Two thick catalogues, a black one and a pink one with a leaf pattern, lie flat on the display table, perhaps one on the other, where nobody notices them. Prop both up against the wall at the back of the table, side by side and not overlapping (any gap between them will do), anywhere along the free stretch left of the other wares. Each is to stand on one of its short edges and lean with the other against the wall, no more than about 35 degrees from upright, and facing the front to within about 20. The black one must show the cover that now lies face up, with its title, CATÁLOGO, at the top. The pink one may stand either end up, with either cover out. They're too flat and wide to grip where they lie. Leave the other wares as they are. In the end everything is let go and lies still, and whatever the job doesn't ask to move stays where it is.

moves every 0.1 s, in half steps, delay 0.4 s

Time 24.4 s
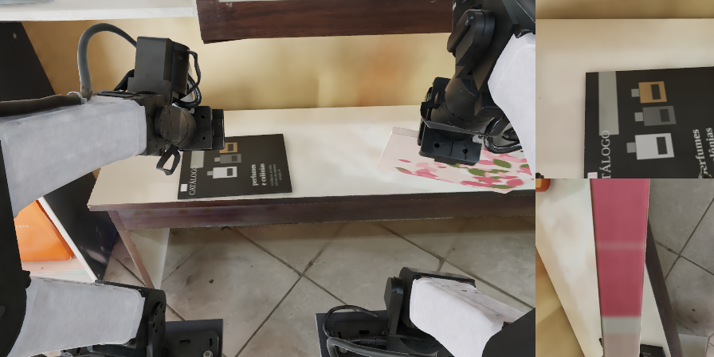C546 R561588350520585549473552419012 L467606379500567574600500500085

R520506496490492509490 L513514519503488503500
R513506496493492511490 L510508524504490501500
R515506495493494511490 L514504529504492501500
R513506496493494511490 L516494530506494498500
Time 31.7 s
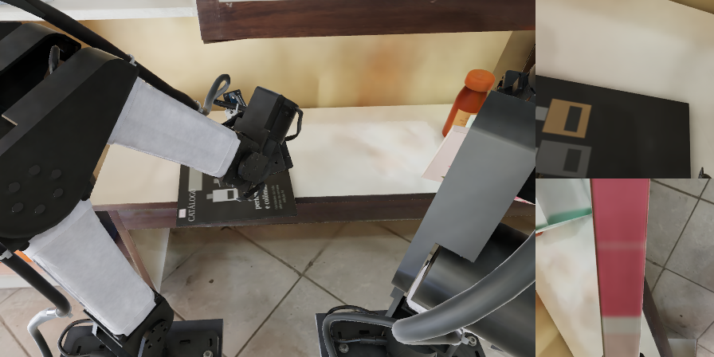C546 R577585346516590540469543415012 L491621377493566575595482525085

L482510439515472476500
L480516431520472472500
L482526424524474465500
L476528432527472460500
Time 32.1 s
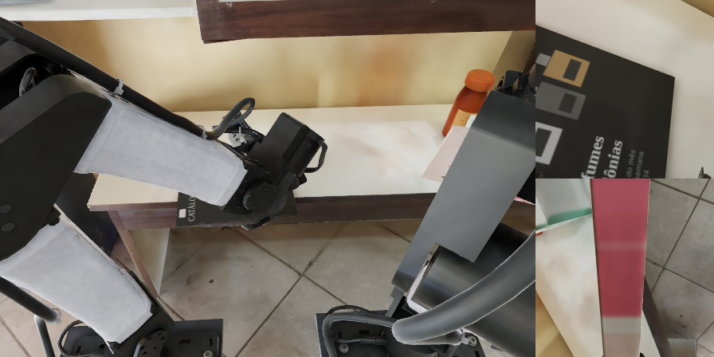C546 R577585346516590540469543415012 L495621367494562578589468533085

L467538450524472458500
L465544465522472457500
L463554485515470463500
L467556496512470467500
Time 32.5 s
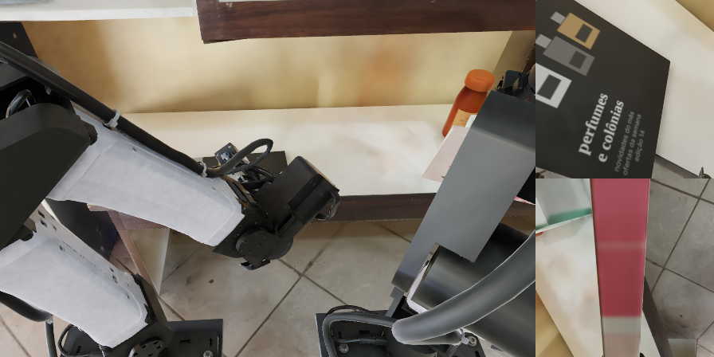C546 R577585346516590540469543415012 L497624356497554584579450535085

L471552507510470465500
L472548511508470468500
L468536511509472470500
L463522510513474468500
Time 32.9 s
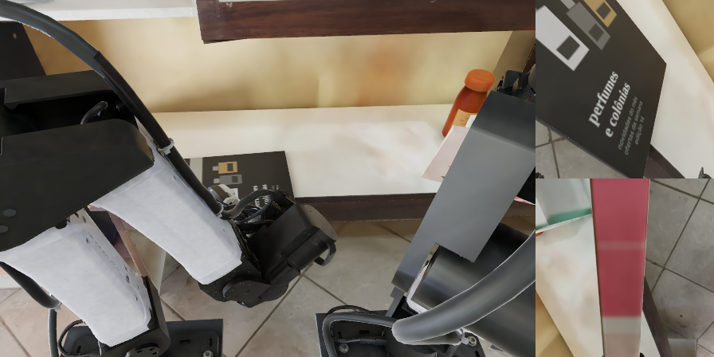C546 R577585346516590540469543415012 L498629353500545589560429536085

L457506510512478473500
L447504505509482482500
L450502514505484488500
L457508524501486489500
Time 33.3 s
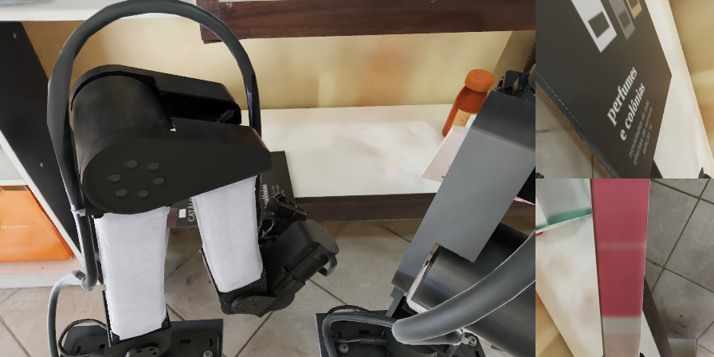C546 R577585346516590540469543415012 L500634356499537593532412536085

L463510529497488490500
L473514526495494491500
L483512525495498491500
L489514516494500494500
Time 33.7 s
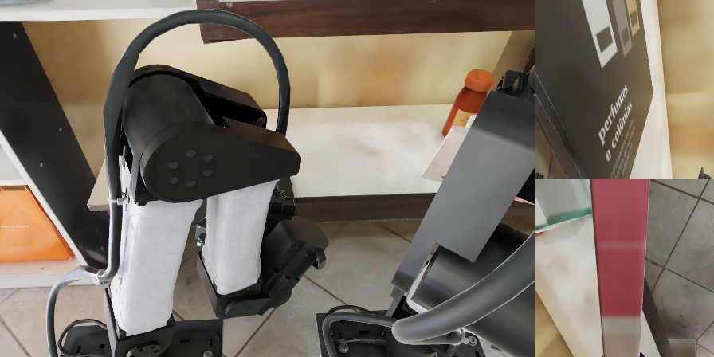C546 R577585346516590540469543415012 L496632360496531595514406531085

L492514513492500496500
L492510513494500496500
L490510514494500496500
L490512514494500496500
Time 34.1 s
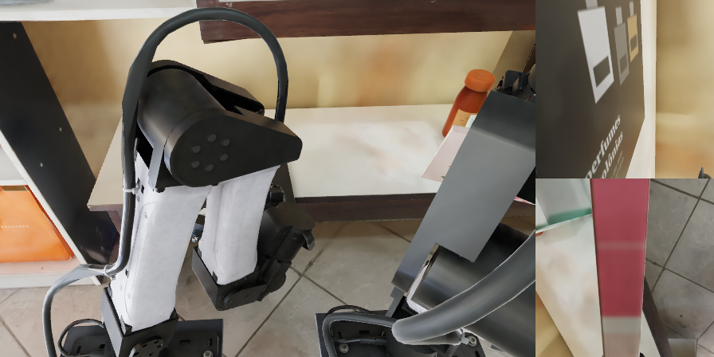C546 R577585346516590540469543415012 L494633365494531595506405532085

L492510513496500493500
L492510509496500495500
L492510502
L491510499
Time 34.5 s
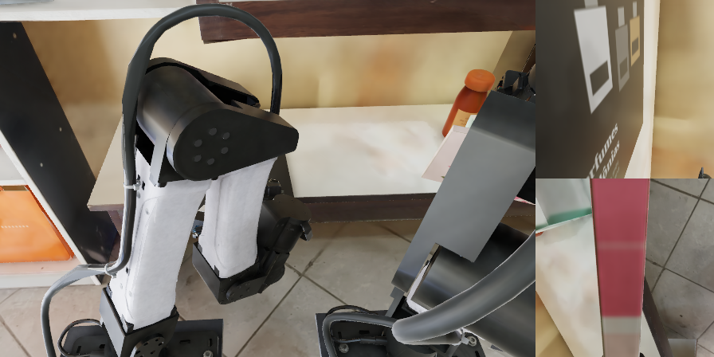C546 R577585346516590540469543415012 L494633368494532595502405532085

L491510499
L489510499
L489510497495500504500
L491508497
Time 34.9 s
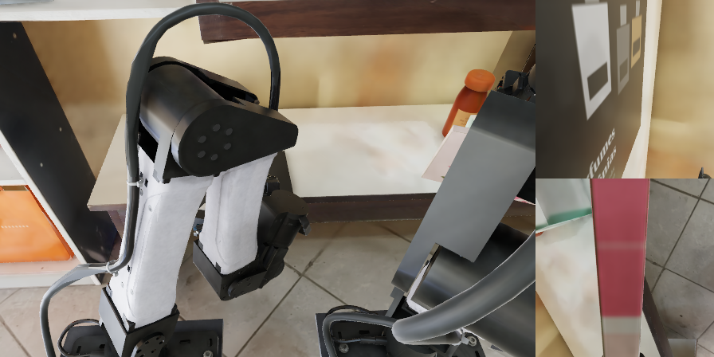C546 R577585346516590540469543415012 L494633369495532595498405532085

L494506496
L492506496
L494502496
L494502496
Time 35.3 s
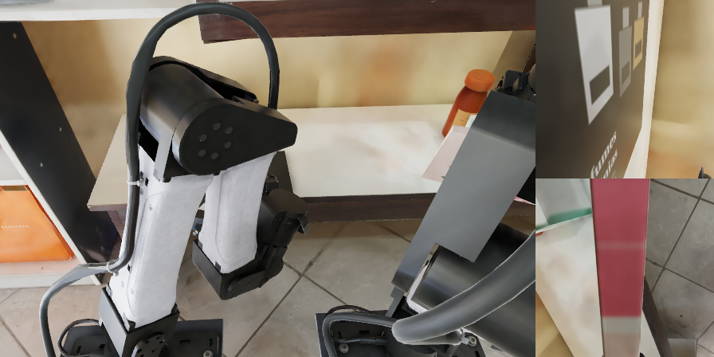C546 R577585346516590540469543415012 L494633369495533594498405533085

L497500497
hold
hold
hold
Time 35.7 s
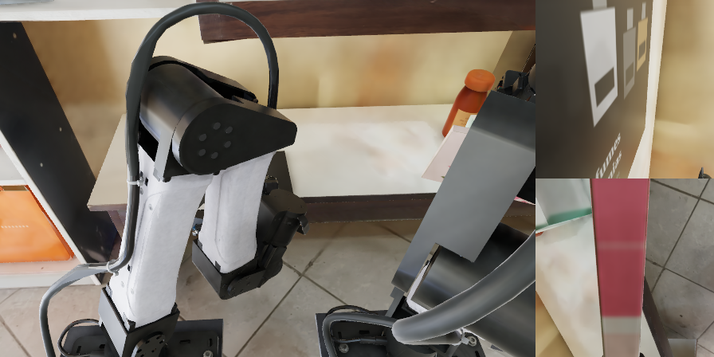C546 R577585346516590540469543415012 L493634369494534594499406534085

L500496500502500499460
L501496502502500499460
L501496502502500499460
L501496502502500499460
L503496501502500499466
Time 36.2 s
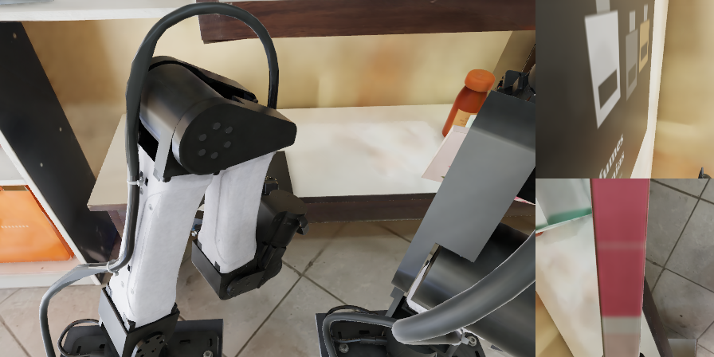C546 R577585346516590540469543415012 L493634369494534594499406534064

L501498502500500500487
L502524493490504501494
L502524493492504501494
L502524493492504501494
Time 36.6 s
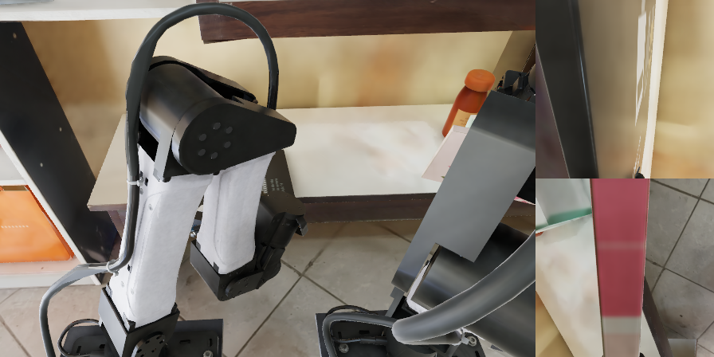C546 R577585346516590540469543415012 L493630370493529596498404529007

L502522493492504501494
L500522494492504501494
L502514493492504501494
L502508493492504501494
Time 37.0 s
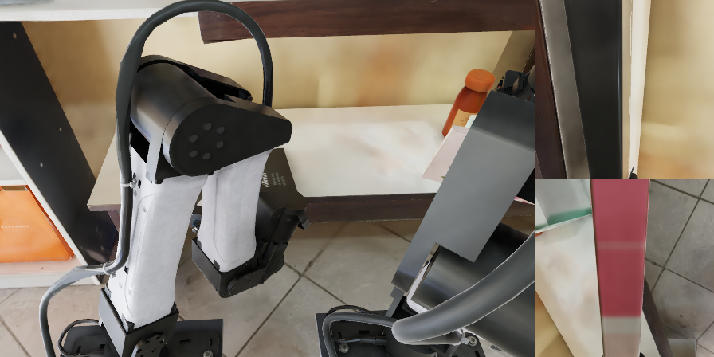C546 R577585346516590540469543415012 L493630370493529595498404529007

L502500493492504501494
L500492494494504500494
L501482496496504499494
L501476496
L501460497
L502444499
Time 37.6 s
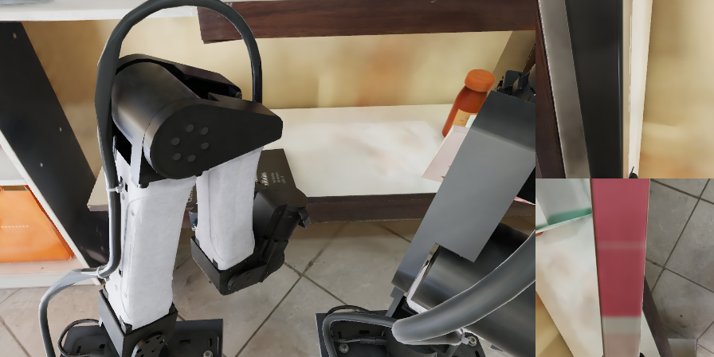C546 R577585346516590540469543415012 L493629370493531595497405531007

L501432502
L504422505506502500495
L508430510510500499495
L512438517515498495495
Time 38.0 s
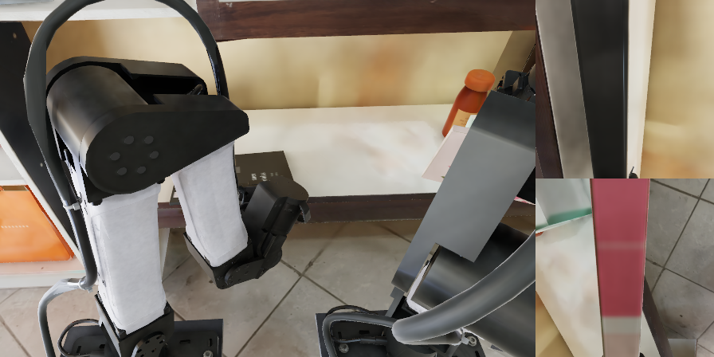C546 R577585346516590540469543415012 L493626368494536593498407536007

L513448521516496497495
L509452520516496497495
L509450520516496497495
L508452518516496497495
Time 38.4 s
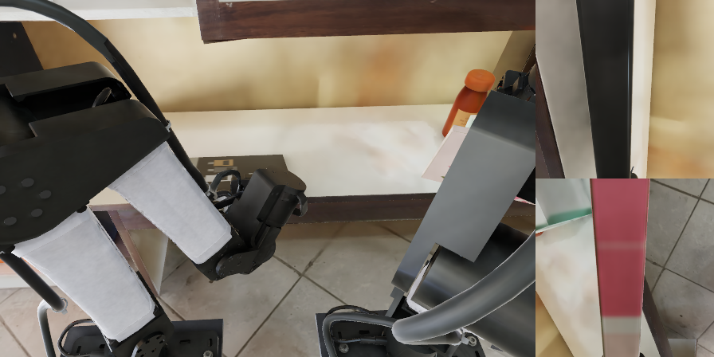C546 R577585346516590540469543415012 L492623366496540592501408540007

L506456517514494498495
L499470511511494501495
L496484506507496502495
L496492501
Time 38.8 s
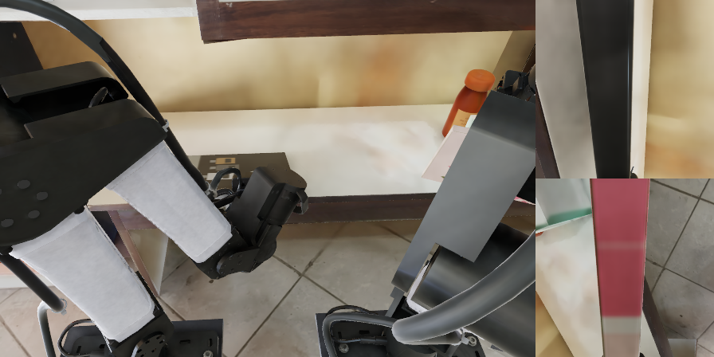C546 R577585346516590540469543415012 L493621367497538592500408538006

hold
hold
hold
hold
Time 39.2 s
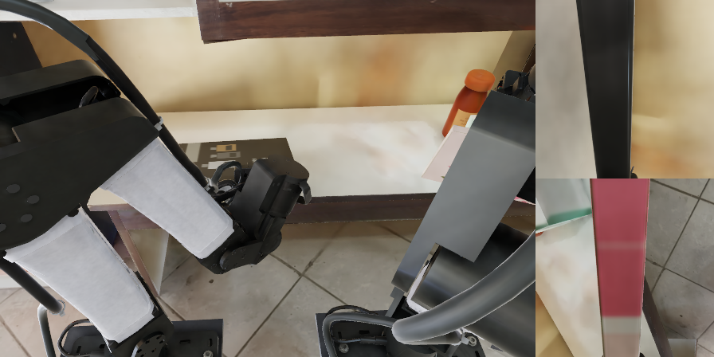C546 R577585346516590540469543415012 L493617369495533594500406534007

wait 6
L511504513503506501495
L521506527506514504495
L531516536506522513495
L538526540506528523495
L551520540508532531495
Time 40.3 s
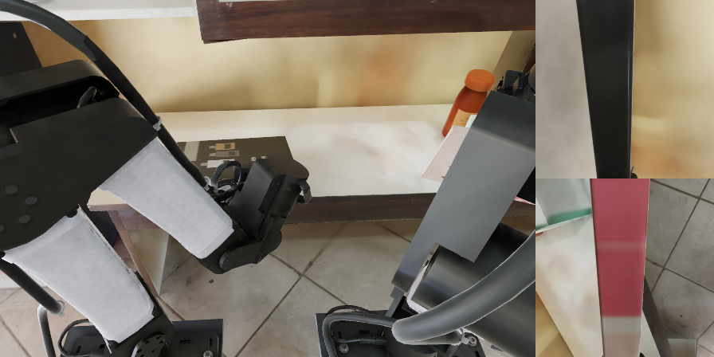C546 R577585346516590540469543415012 L494615369495531595498405531007

L560512542512536536495
L571500538517540541495
L576498532519540544495
L585496523518540549495
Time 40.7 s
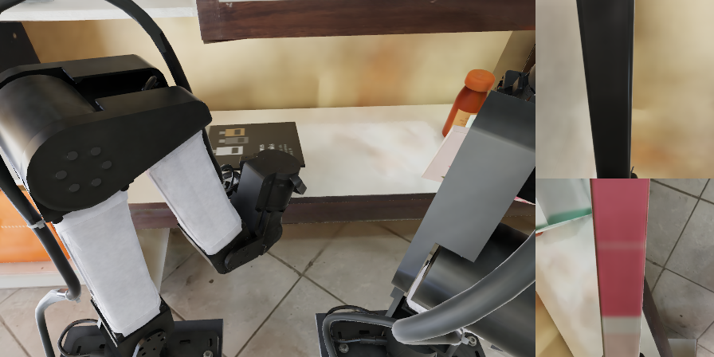C546 R577585346516590540469543415012 L497615375501524597501403524007

L592490518520540548495
L600482511521540544495
L605482506518542542495
L586488499513536534495
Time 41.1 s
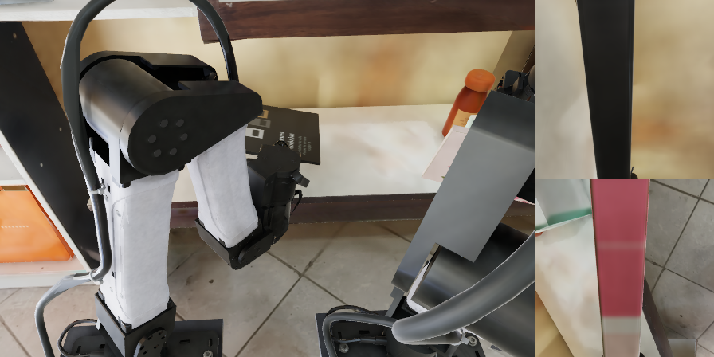C546 R577585346516590540469543415012 L508613382515514598522403511007

L590492498513536534495
L596492498514536536495
L585494497512532530495
L589496496515532533495
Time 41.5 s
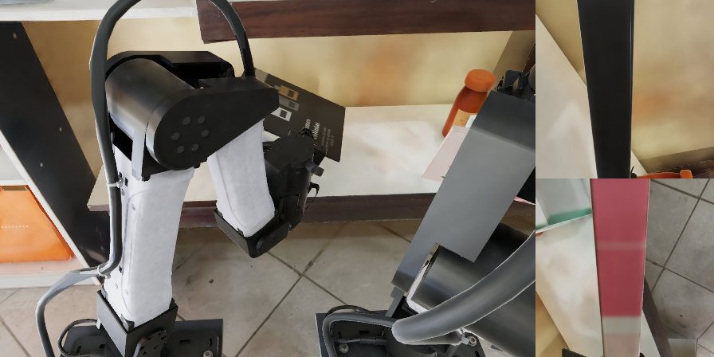C546 R577585346516590540469543415012 L520608386527509596540408497007

L592500497515534539495
L599506499517534545495
L598504497519534546495
L592510497522532548495
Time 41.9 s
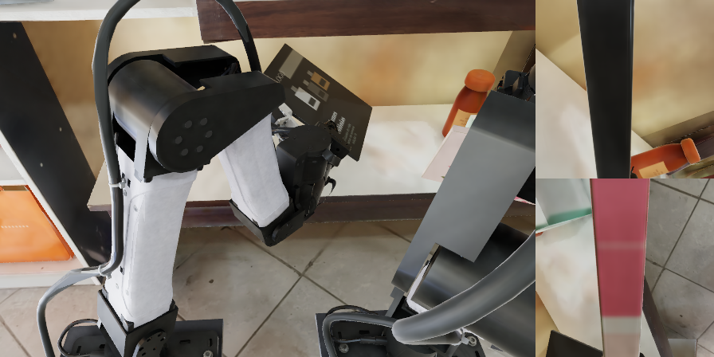C546 R577585346516590540469543415012 L530605387537508593552415487007

L585516495522530549495
L571522500526528548495
L564526502528528548495
L543530515532532534495
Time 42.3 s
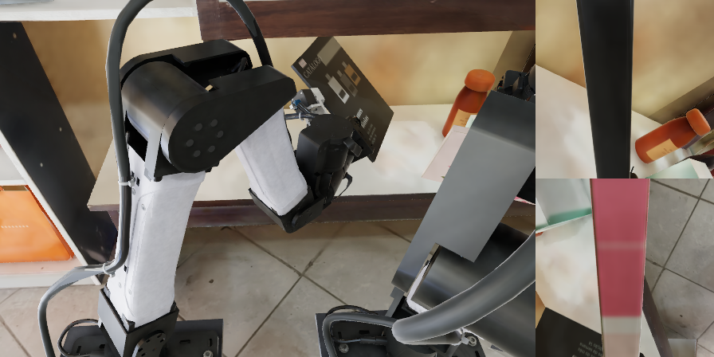C546 R577585346516590540469543415012 L542605389546511588567430474007

L526528529534534520495
L509524546531540505495
L497520556526544496495
L503514554522552491495
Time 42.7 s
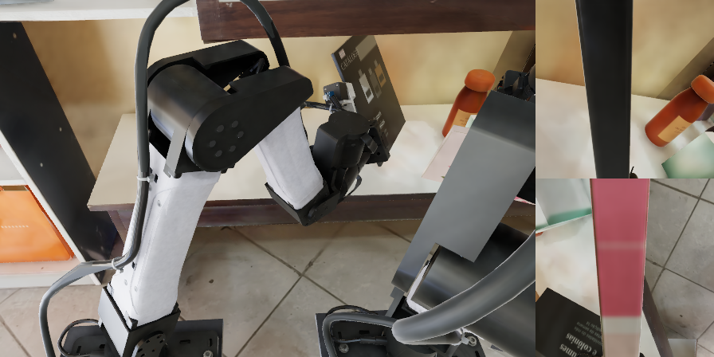C546 R577585346516590540469543415012 L550608390553511584576450458007

L514510548522560489495
L521510539519564494495
L523510532518566498495
L521510527515564501495
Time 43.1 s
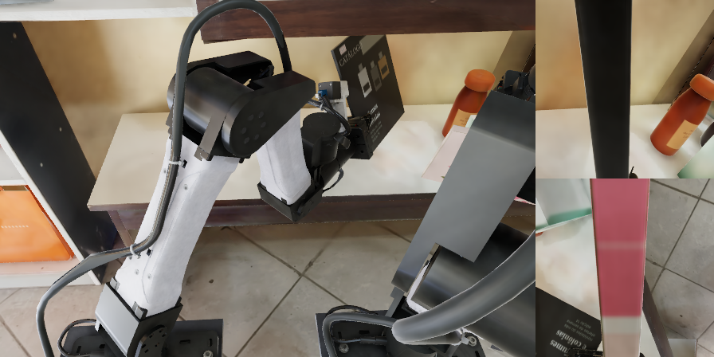C546 R577585346516590540469543415012 L547609400562498579570456444007

L519512525515562506495
L513518521511558509495
L506520519512554511495
L501520516510552511495
